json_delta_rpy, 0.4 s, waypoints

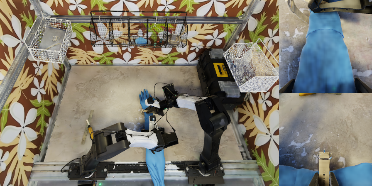R 322 -16 58, -9 84 -54, 100 10 -1, 14. L 210 -35 31, 68 8 -73, 10 -100 -2, 83. Camera -118 50 943, 54 -2 -84, -1 -100 1

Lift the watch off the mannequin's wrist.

{"right": {"position": {"x": -0.2, "y": -0.1, "z": -0.4}, "rotation": {"roll": 0.1, "pitch": 0.0, "yaw": 0.0}, "grip": 0.07}, "left": {"position": {"x": 0.1, "y": -0.3, "z": 0.1}, "grip": 0.46}}
